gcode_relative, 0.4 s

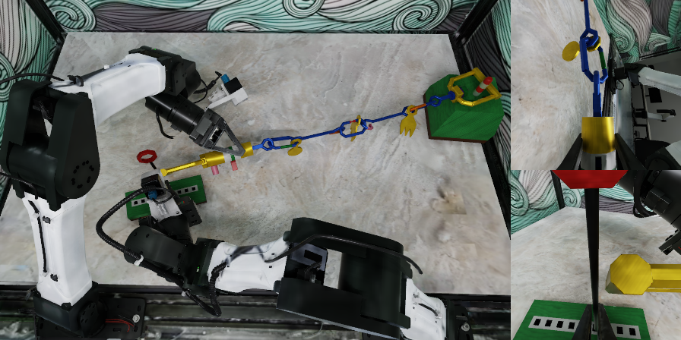R 240 178 88, 89 35 -28, 37 -93 1, 5. L 309 34 126, -42 -83 -35, -46 -14 88, 28. Camera -2 -18 698, 42 3 -91, 2 -100 -2

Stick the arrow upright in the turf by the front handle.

T1 G91 G1 X0.0 Y0.1 Z-8.2 A0.0 B0.0 C0.0 S0.0
T2 G91 G1 X0.0 Y0.0 Z0.0 A0.0 B0.0 C0.0 S0.0
